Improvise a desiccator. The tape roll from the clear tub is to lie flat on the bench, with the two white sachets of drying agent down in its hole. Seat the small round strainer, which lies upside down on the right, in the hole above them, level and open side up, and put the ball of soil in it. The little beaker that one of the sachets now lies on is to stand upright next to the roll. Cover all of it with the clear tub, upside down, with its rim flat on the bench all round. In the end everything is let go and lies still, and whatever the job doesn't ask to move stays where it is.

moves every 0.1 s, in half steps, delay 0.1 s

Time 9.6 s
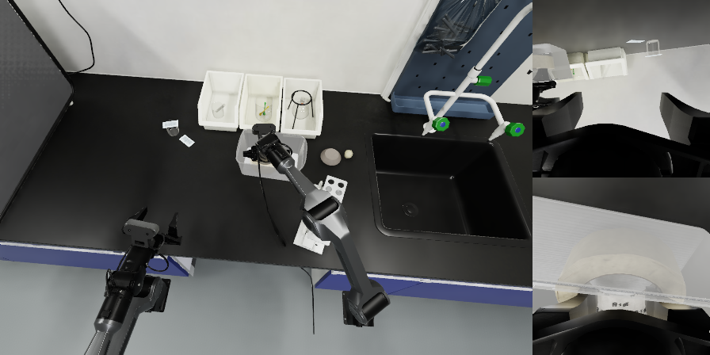C561 R502717398496590544400498495051 L424697333512528595402489516086

R498410515525494500514 L499464555495492488500
R499406518527494501514 L498470565493490487500
R499392518530492500514 L496472578491488488500
R499406518527494501514 L497464563497490489500
R498402512528492499514 L497470571499488490494
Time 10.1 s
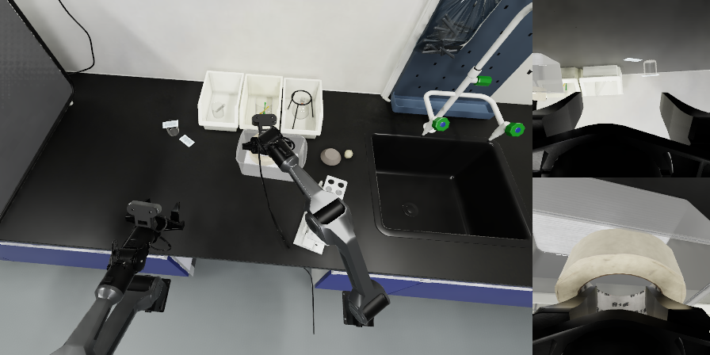C561 R501703398494585553400498493051 L423699341509542590401495512086

R498394508528490499514 L496476585497486489494
R496382503531486499514 L495482598497484489500
R497400505528490499514 L496472580502488492500
R500420491523488499514 L496472580506486494500
R503444474519484499514 L497474588507486495500
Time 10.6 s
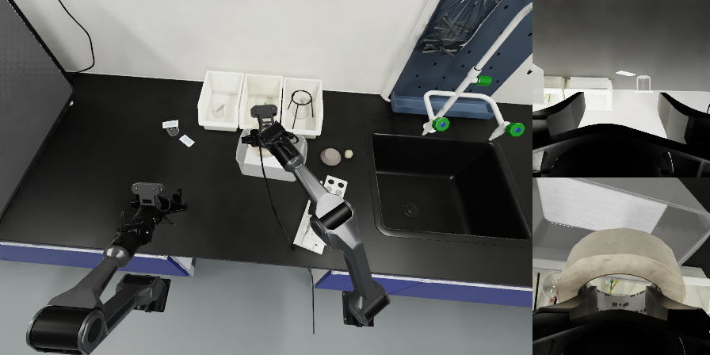C561 R501689396491579560401499488051 L422704354505551586400502504081

R503454463516480500514 L498478602506484497500
R497456477518484501514 L500470582509488496500
R493466468514482503514 L502470583511490497500
R491476454510478503514 L503472589513488498500
R493486439506474501514 L503476600512486500500
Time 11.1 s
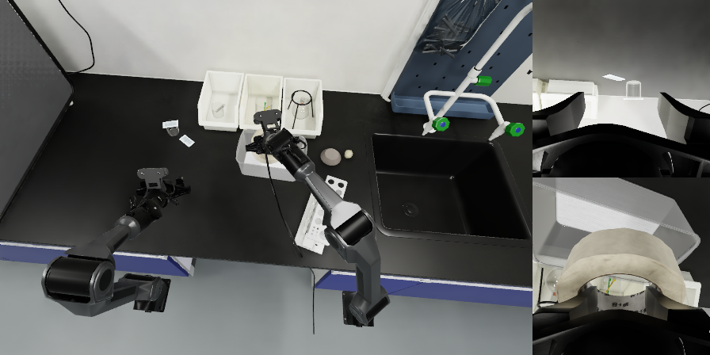C561 R504684386488579560402501479051 L420708368496555584400502494081

R488486459508478502514 L505466581514490499500
R488488459508478502514 L504464583516490500495
R488492452508476502514 L507464591517488498495
R490496440505474503514 L509466603518486501500
R486494460507480504514 L509458583517490498500
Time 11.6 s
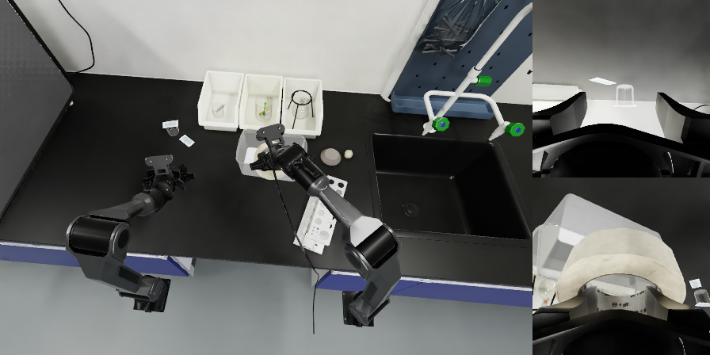C561 R506684371481581555406501466051 L418714382486555582401500483077

R486496460505480503514 L509454583519490499500
R485500453503478502514 L511454591521486500500
R487506438502474501514 L512454605522484501500
R484504459503480502514 L513446583523490499500
R482520467501482503514 L512444585523488499500
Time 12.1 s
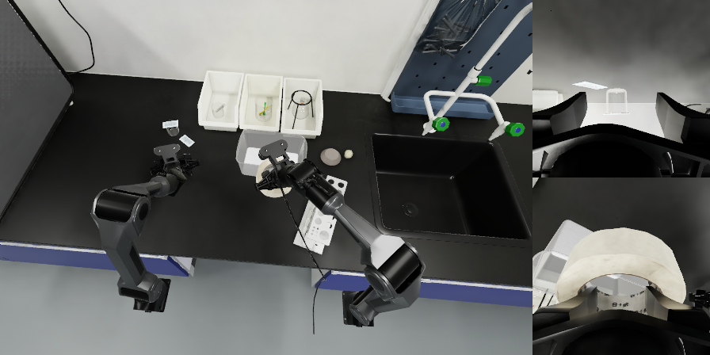C561 R508684356475583549411501454051 L416720396473553580405496471077

R482538467499482502514 L514442595526486499500
R483554456496480500514 L515442609526484499500
R481542473497484501514 L517434585524490498500
R480552491497488501514 L520422559523498497500
R479568504497492501514 L523412540524504495500
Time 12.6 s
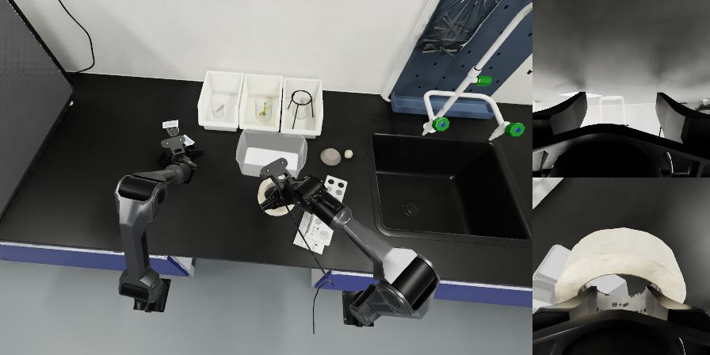C561 R509691344472586542416500445051 L414727408461550577409493458077

R481588505495494497514 L526408535524506495500
R481572510497496498514 L527408533522508494500
R478578515497496498514 L527408533522508494500
R477588521495498497514 L527408533522508494500
R477598521493498496514 L526416528519508495500
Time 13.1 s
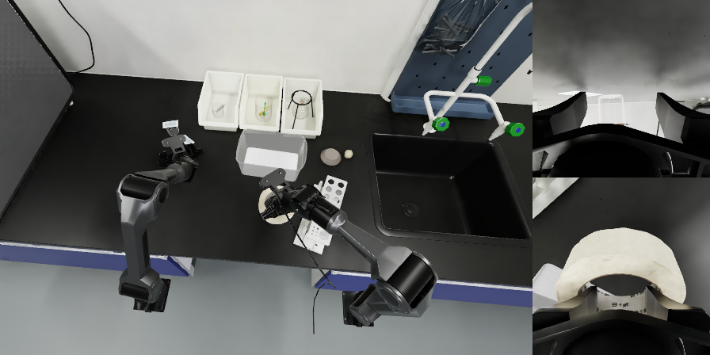C561 R510702342474588538418500443051 L415725410460548578410494457077

R478586520494498499514 L519434520515508494500
R481576517496498500514 L512460511508506498500
R482566515497498501514 L506482506
R484562516498500499514 L502496501
R487556516498500499514
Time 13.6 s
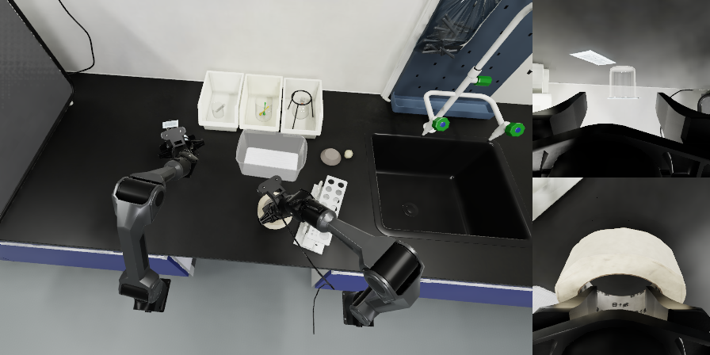C561 R509715342475591534418500443051 L417716413463543582409499459077

R487550516500500500514
R488546514500500500514
R488544514500500500514
R488542514500498500514
R488542514500498500514
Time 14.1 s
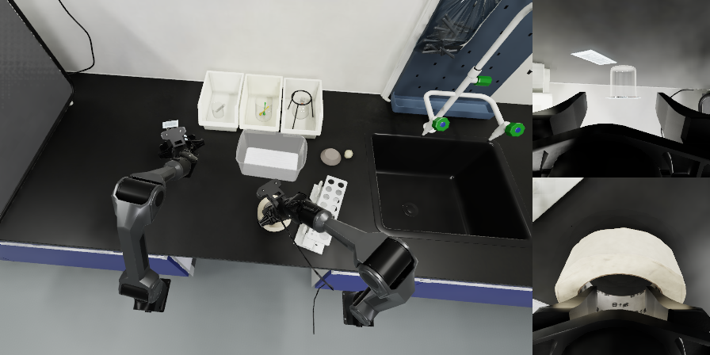C561 R509720342476591534418499443051 L418716413463543583408499460077

R488542514502498501514
R489536512502498501514
R489530512500500500514
R489526512500500500514
R489524512500498500514
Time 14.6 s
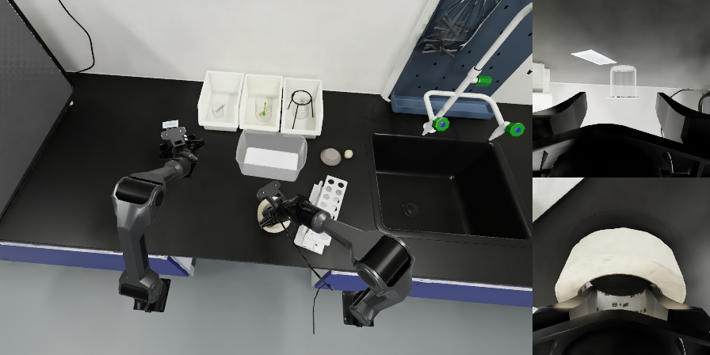C561 R508723342476591534418499443051 L418716413463543583408499460077

R489522515500498500514
R489522515500498500514
R490516513502500501514
R491504511503500504514
R493500508501500503514
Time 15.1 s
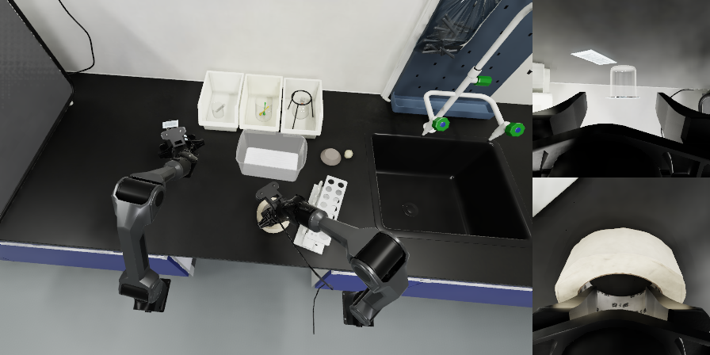C561 R508726343476591533418500442051 L418716413463543583408499460077

R497500505500500500514
R499500502500502500514
R502502501500502500514
R503502499500502500514
R501502498500502500494
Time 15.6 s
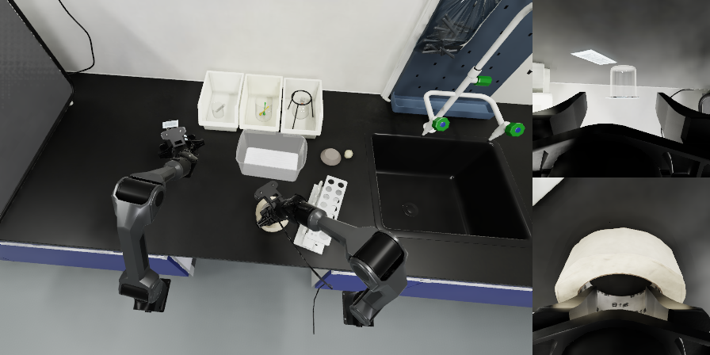C561 R507726344476591534418499442051 L418716413463543583408499460077

R501502498500502500494
R501502498500500500488
R502502497498498499490
R505504496499498497494
R505504496
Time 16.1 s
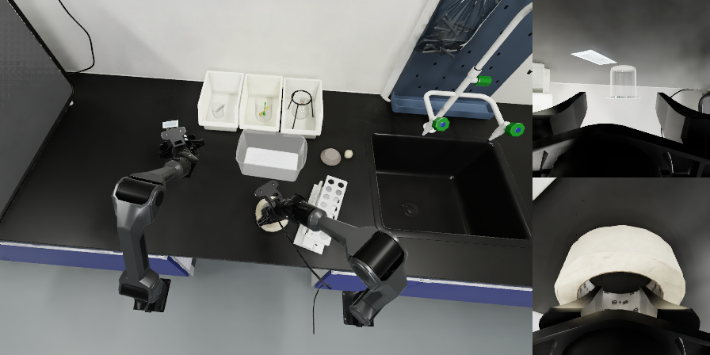C561 R507725344475590534418499443038 L418716413463543583408499460077

R505504496
R500500500500500500500
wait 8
R501486498 L489510519
R502470497 L479522538
R504450493 L472530553500498500500
R504432493 L467540559
R504416493 L469538556
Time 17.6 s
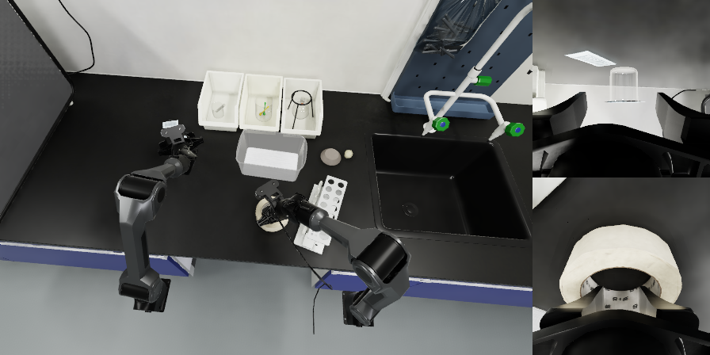C561 R507722344475591534418499443038 L415718418463543583409499460077

R505408491 L472532553
R507418492 L480524544
R514418499502502501506 L483514539
R522416505503506502506 L485506535
R526414507503508504500 L486502533
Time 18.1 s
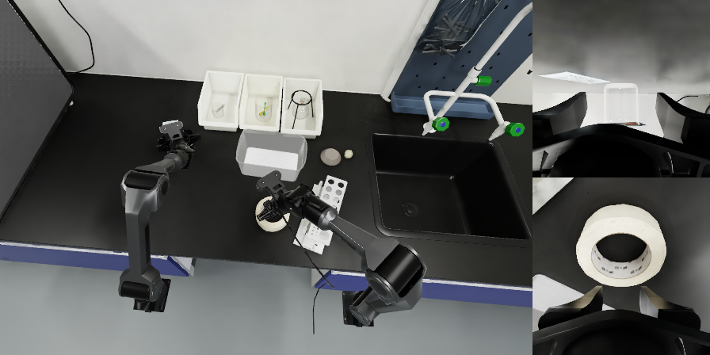C561 R508706343475590535417499444041 L411725427463543582409499459077

R541426521507514504521 L484500532
R558442532511520504521 L484498532
R563454540513524505511 L486498533
R569462545515526506520 L492496523
R571470549517528507520 L497496514
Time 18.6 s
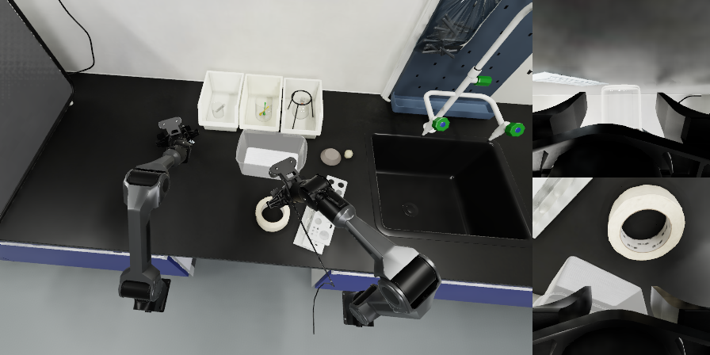C561 R517694348477587543412500453068 L408726433462543582409498459077

R565476548517526507510 L500494509
R563480556518526505500 L501494507502502497495
R562480562519528506500 L501492507502502497495
R555482561518526505500 L501492507502502497492
R551486568516526504500 L502492505502500497492
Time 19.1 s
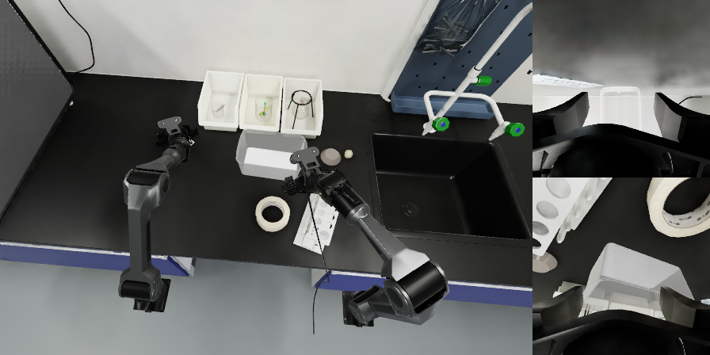C561 R531690358483582555404500471082 L407726433463544582409498459071

R548490575516528504500 L502494505501500498492
R543492579514528503500 L501496503501500498492
R536494587517528503500 L500498500500500500492
R532494594515526502500 L501502498500500500492
R530496594515526502500 L501500498500500500492
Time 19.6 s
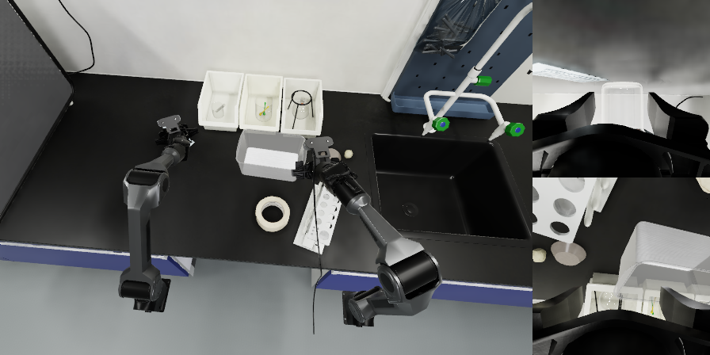C561 R540691371494578563401500490082 L408725434463543582409499460057

R529496596515526502500 L501500498500500500492
R527496595515526502500 L500500500500500500492
R524492592513524501500 L500502500500500500492
R518486567512516500500 L500500500500500500492
R517484555512514500500 L500500500500500500495
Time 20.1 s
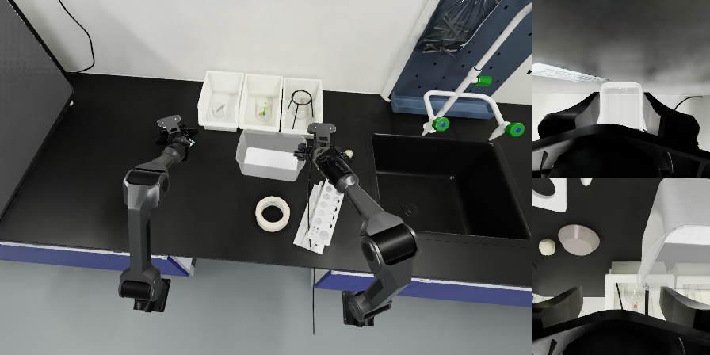C561 R545695389505575566400500508082 L408725434463543582409499460047

R518482546511514497500 L500500500500500500495
R519480545511514497500 L500500500500500500506
R520480539509512496500
R519478531508510498500
R519476527508508498500
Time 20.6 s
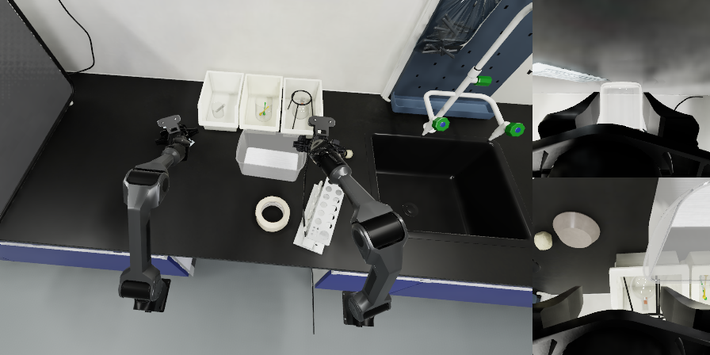C561 R546697397510573568401499516082 L408725434463543582409499459047

R517474523508508498500
R517474523509508496500
R518472521507508495500
R516472520507506495500
R516470513507504495500
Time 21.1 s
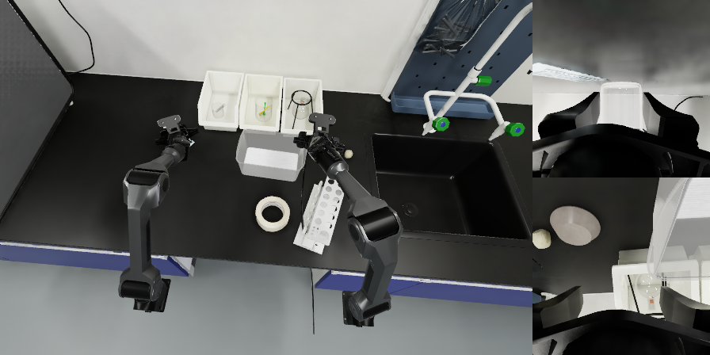C561 R547698401513572568402499521082 L408725434463543582409499460047

R514468508506504497500
R513468505506502497500
R513466505506502497500
R511468504506502497500
R511468504508502498500
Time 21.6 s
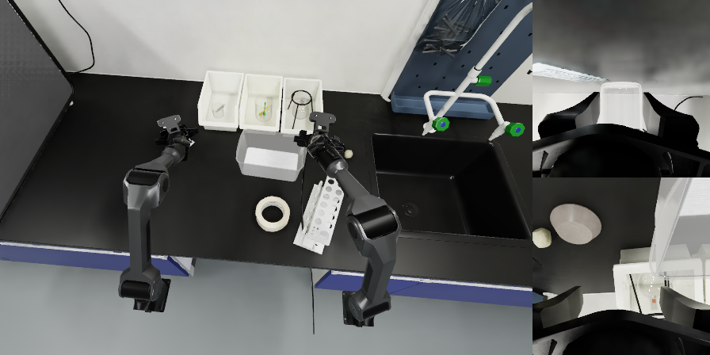C561 R548698402514572568402499522082 L408725434463543582409499460047

R510472503506500497500
R508476502506500497500
R504480500
R500486500
R498494499
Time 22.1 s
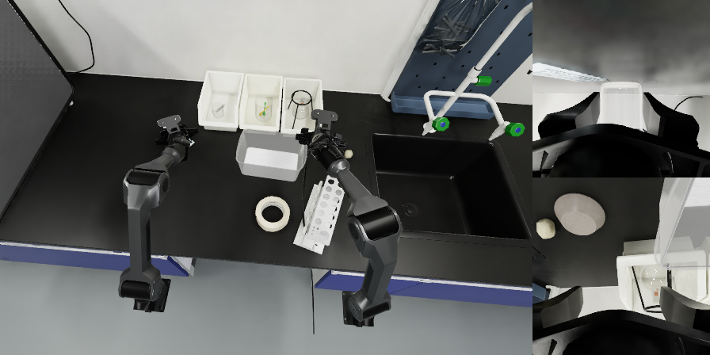C561 R549695403516570570402500522082 L408725434463543582409499460047

hold
hold
hold
L506478485
L511454472
L518446451500510500500
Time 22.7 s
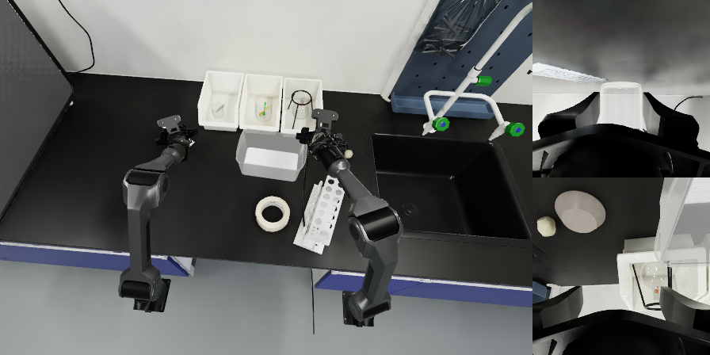C561 R550694403516570570403500522082 L407725433463544582409499459047

L530440439502518501500
L539458435502528501500
L541476436502532501500
L540490437502534501500
L535494437502532501500
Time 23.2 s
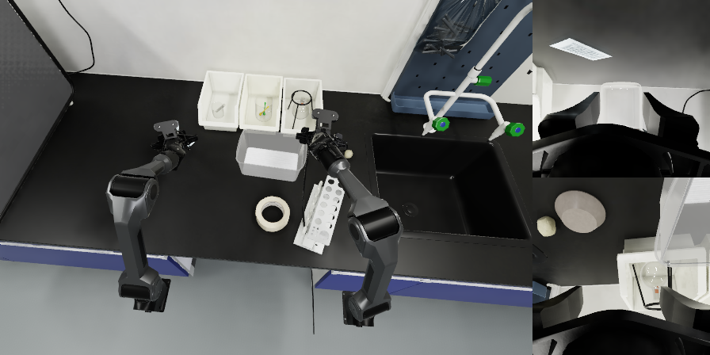C561 R550694403516570570403500522082 L413716420476544586404499474047

L530492439503530499500
L524490440504528500500
L525488438506528501500
L526488437507530499500
L530488434508532498500
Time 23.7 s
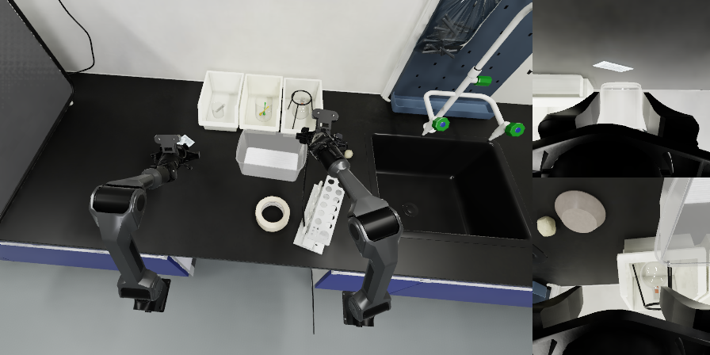C561 R550694403516570570403500522082 L421716405498547588400499498047

L534484432509534496500
L524486456509522496500
L527486456510524494500
L530488450508528493500
L529492452507524492500
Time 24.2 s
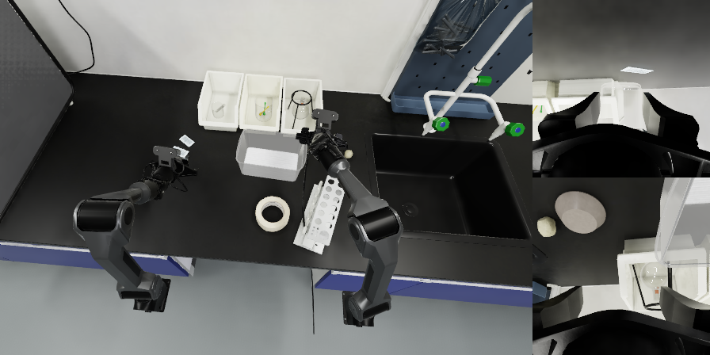C561 R550694403516570570403500522082 L426714391516547587402497519047

L535494446507528492500
L539494439505530491500
L537496445506528490500
L545498445504532489500
L553500442502536488500
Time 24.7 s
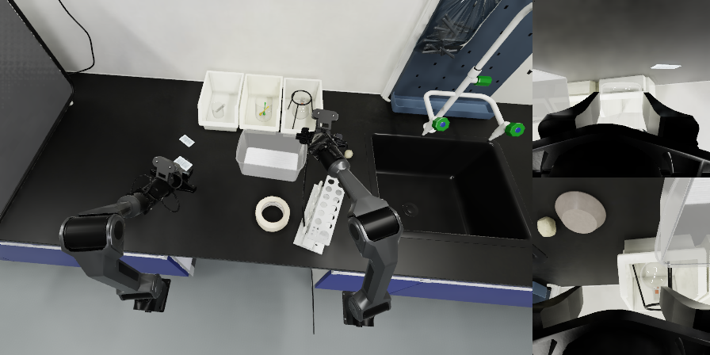C561 R550694403516570570403500522082 L432712378534546582409495541047

L544502458500528488500
L555506462498530487500
L567510462496532486500
L555510471494524485500
L566512477494526485500
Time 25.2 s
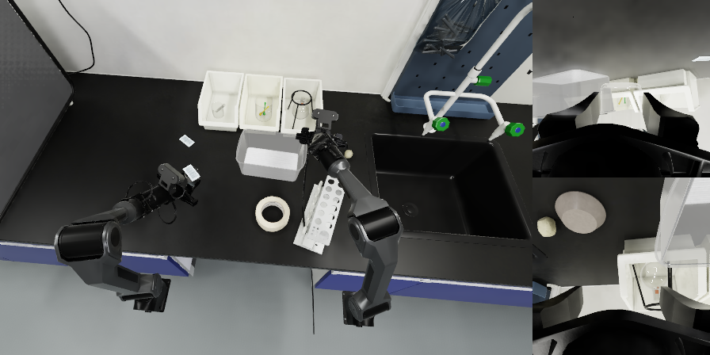C561 R550694403516570570403500522082 L441711369553545572422493562047

L580514480494532485500
L571514487494526485500
L576516492494528485500
L582518493493530484500
L571516496492524486500
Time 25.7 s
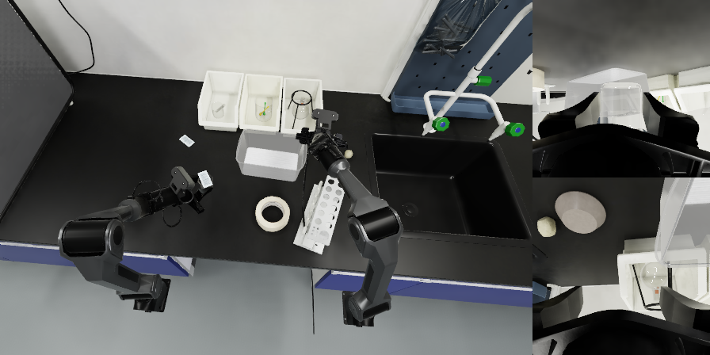C561 R550694403516570570403500522082 L454712364568546558438493578047

L576516492490528485500
L583516491490530485500
L573516493490524485500
L577516490489526487500
L584516490489530487500
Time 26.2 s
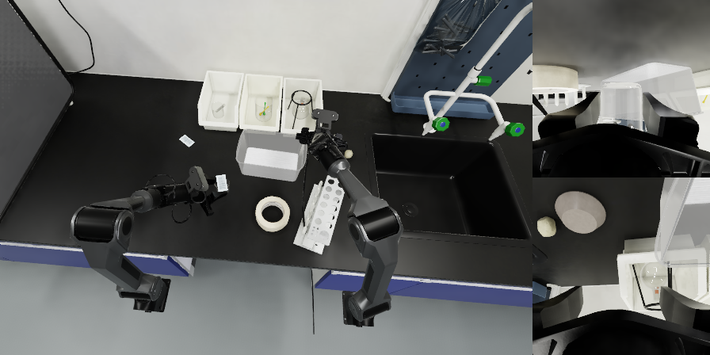C561 R550694403516570570403500522082 L467713361579546540459493591047

L573514493489524487500
L578516488489526487500
L579518489487526486500
L574516491487524486500
L563524494486516488500
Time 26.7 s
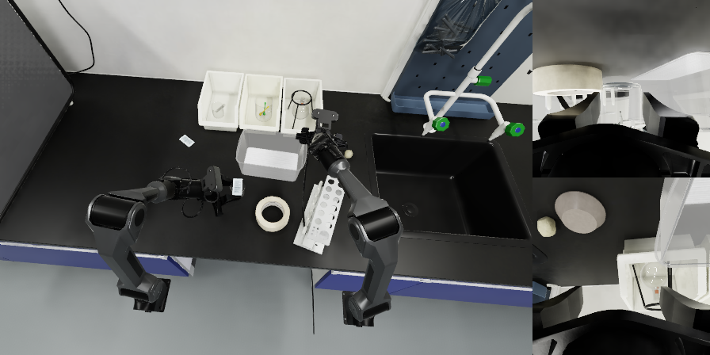C561 R550694403516570570403500522082 L480715358586547520481493598047

L549530498486508488500
L543532501486504488500
L533524502489500487500
L527522506489496487500
L523520508491494488500
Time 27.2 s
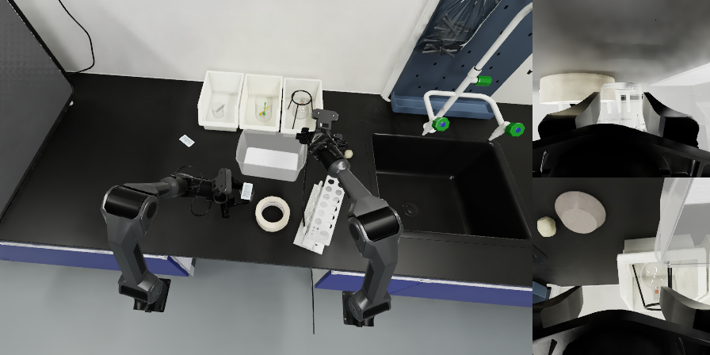C561 R550694403516570570403500522082 L487721357587548510492495600047

L522518510490492485500
L522518510492492486500
L521518512492492486500
L522518510491492488500
L519516511491492488500
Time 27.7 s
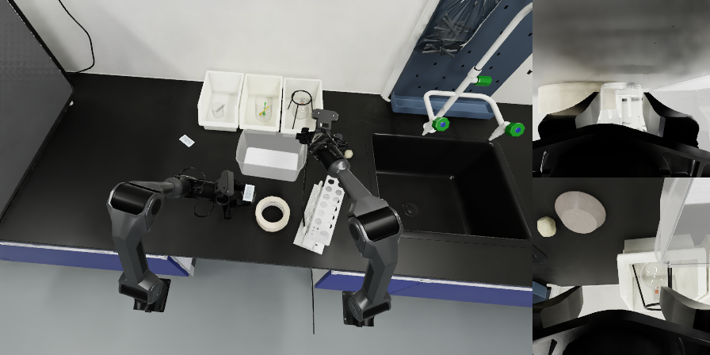C561 R550694403516570570403500522082 L488724357588547510492495600047

L517510510491492488500
L514506508491490488500
L514504508491490488500
L514504508491492488500
L512504507491492488500
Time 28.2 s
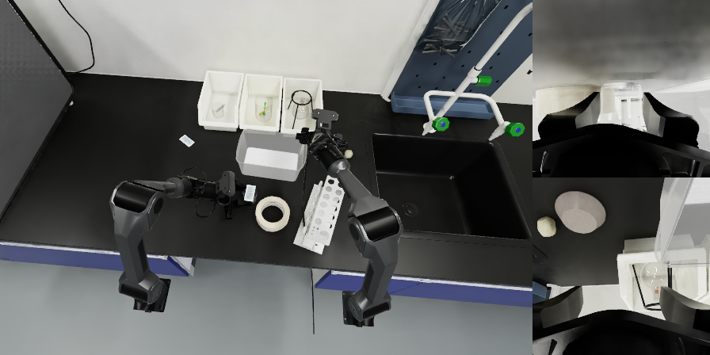C561 R550694403516570570403500522082 L489725357588547510491495600047

L510500506492492489500
L507500504495494493500
L503500502496496495500
hold
hold
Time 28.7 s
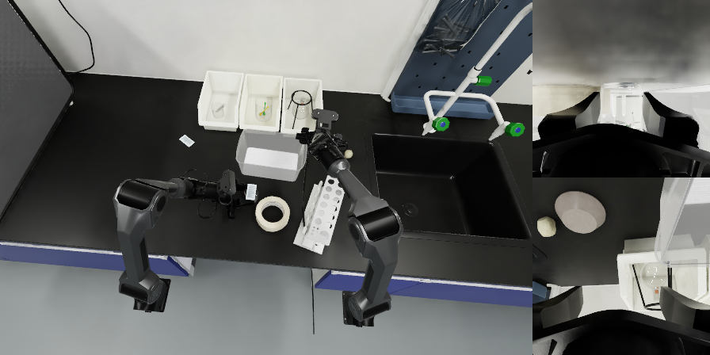C561 R550694403516570570403500522082 L491725359589543512488499599047

hold
hold
L499500497500500500514
L501500498500500500511
L501500498500500500506
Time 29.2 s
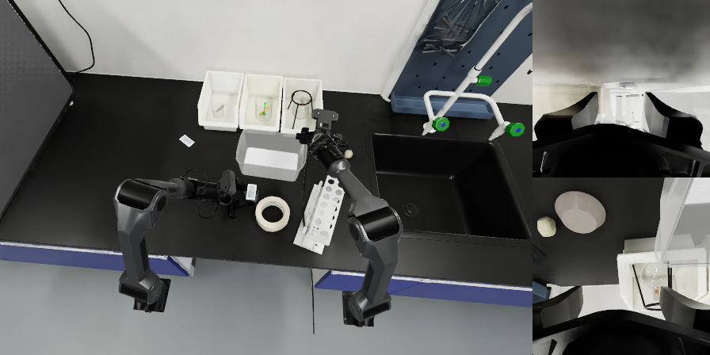C561 R550694403516570570403500522082 L491725358590543512487499599054

hold
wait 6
L470498497
L439498494
L441496495
L432490494502498501500
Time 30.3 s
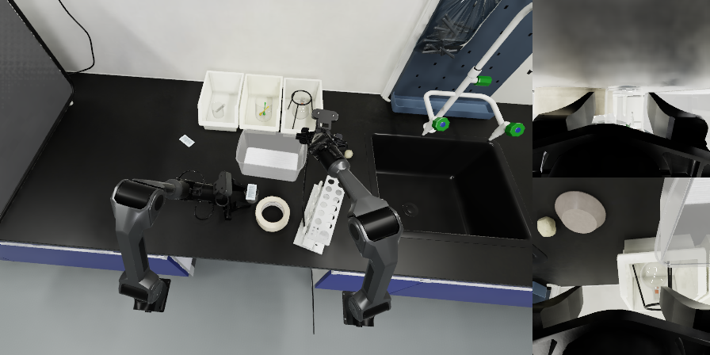C561 R550694403516570570403500522082 L486726357590543511487501599057

L428488490502496501500
L445490488
L469490485502484501500
L492488482500470500500
L505488480500458500500
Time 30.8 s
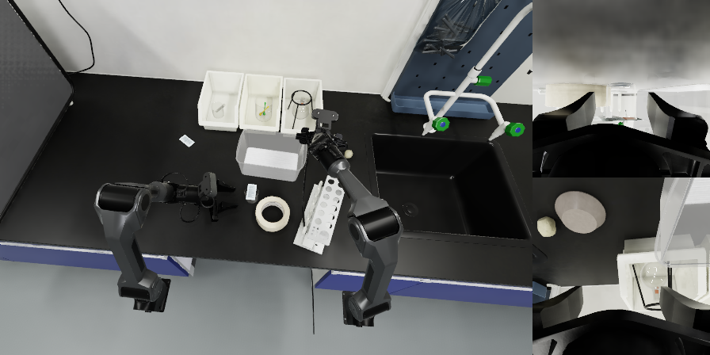C561 R550694403516570570403500522082 L476723355589543517480501598057

L509488484499452502500
L508490486499450502500
L507490488499452502500
L508490491499456502500
L508490493499458502500
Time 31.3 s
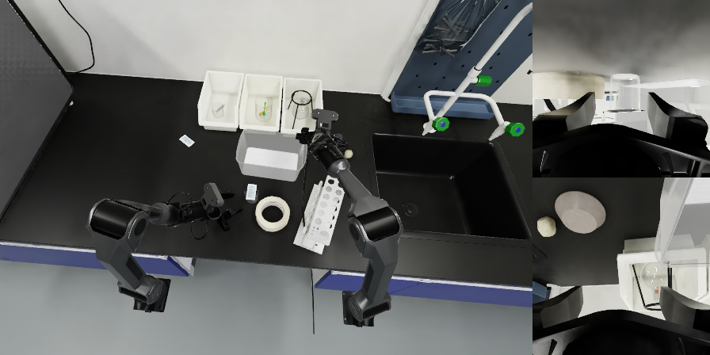C561 R550694403516570570403500522082 L479720350578543544450501587057

L509490496500462500500
L509492496500464500500
L510494494499468502500
L510498490498470503500
L512500491498472503500
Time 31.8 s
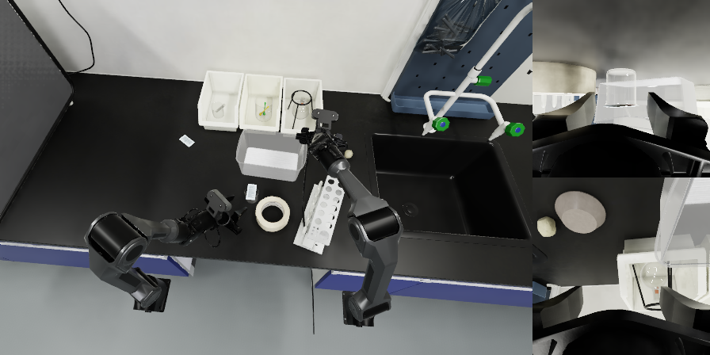C561 R550694403516570570403500522082 L480719349563544564429501570057

L514500492499472502500
L517498494499472502500
L523492497502472501500
L529490498502472501500
L529492498502472501500
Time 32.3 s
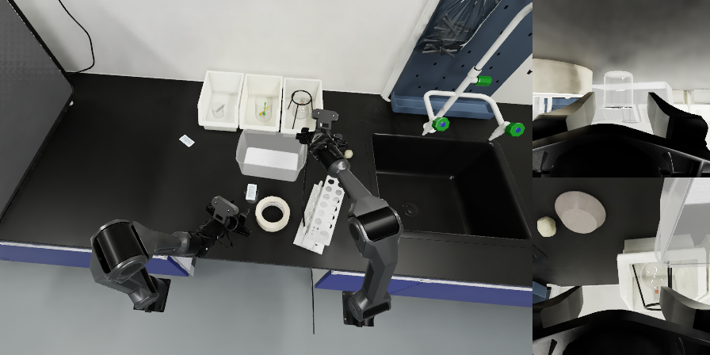C561 R550694403516570570403500522082 L481719346546547575414501552057

L531494497503470502500
L531494497503468504500
L534492496503464504500
L533494493503462504500
L527496497504476505500
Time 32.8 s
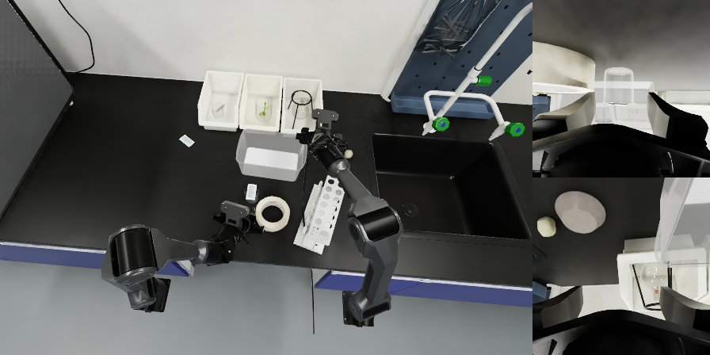C561 R550694403516570570403500522082 L485718345524547585403502526057

L521496500506492506500
L522496519506504506500
L526494531506510506500
L530494537507512504500
L527496529505514503500
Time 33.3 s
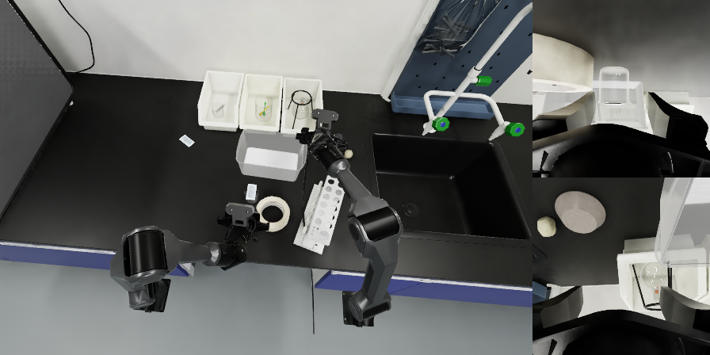C561 R550694403516570570403500522082 L485717346511548587401501512057

L529496526505516503500
L532496525505516503500
L534496526505516503500
L534496526505516503500
L534496526505518503500
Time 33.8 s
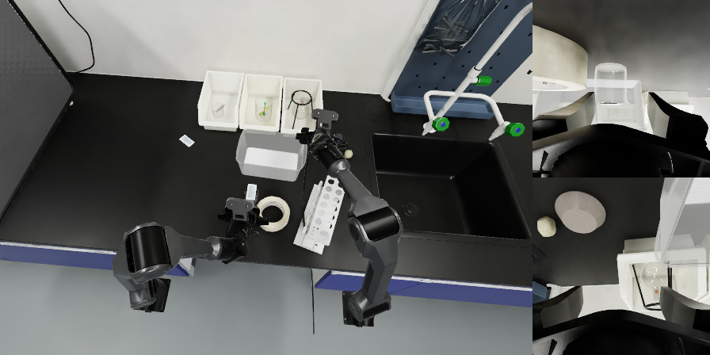C561 R550694403516570570403500522082 L485718350511548587401502511057

L532494525507518504500
L530494519507516504500
L532494513505516503500
L529494509505516503500
L529494509505516503500
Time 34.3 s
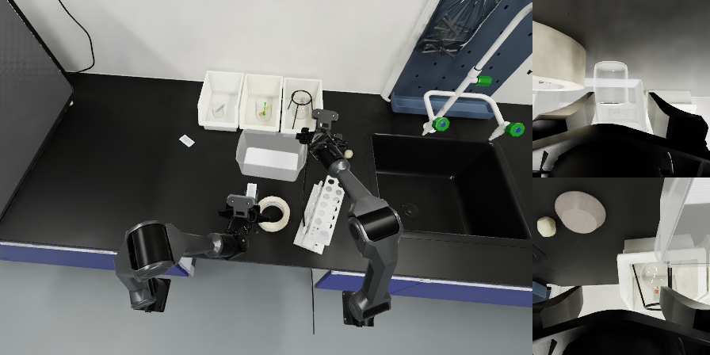C561 R550694403516570570403500522082 L486718352511548587401501512057

L529494509505516503500
L529494509505516503500
L526494507505514503500
L519494504503510502500
L511496501503506502500
L506498501
